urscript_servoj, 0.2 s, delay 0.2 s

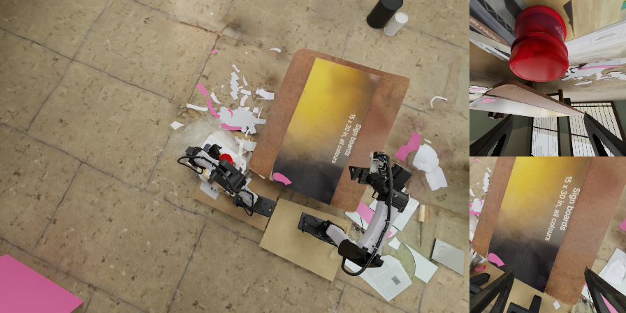R joints -9 76 82 -66 -16 -21, 314 -188 242, 52 21 -82, 31 -95 -5, 92. L joints 72 119 75 -65 39 -60, 191 442 11, 52 -43 -74, 64 77 1, 91. Camera -25 300 1239, 19 7 -98, 35 -94 0
servoj([-0.1513, 1.3210, 1.4357, -1.1568, -0.2852, -0.3613]) # right
rq_move(0) # right
servoj([1.2605, 2.0835, 1.3073, -1.1375, 0.6824, -1.0519]) # left
rq_move(3) # left

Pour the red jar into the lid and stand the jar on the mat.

servoj([-0.1504, 1.3218, 1.4446, -1.1566, -0.2796, -0.3522]) # right
servoj([1.3992, 2.1083, 1.2122, -1.0189, 0.6905, -1.0614]) # left
rq_move(0) # left
